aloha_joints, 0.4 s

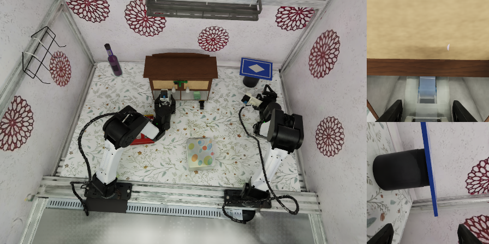R joints -15 124 48 70 -11 -81, 512 -405 103, 100 -6 -6, 5 -17 98, 72. L joints -35 128 54 63 -40 -6, 470 93 68, 99 7 -15, 6 -100 -2, 57. Camera -122 -21 935, 46 1 -89, 5 -100 1
[-0.614, 2.239, 0.937, 1.096, -0.691, -0.104, 0.61, -0.265, 2.160, 0.835, 1.221, -0.196, -1.405, 0.77]

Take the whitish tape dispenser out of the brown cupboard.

[-0.756, 2.129, 0.718, 1.195, -0.848, -0.157, 0.50, -0.103, 1.905, 0.713, 0.989, -0.035, -0.790, 0.77]
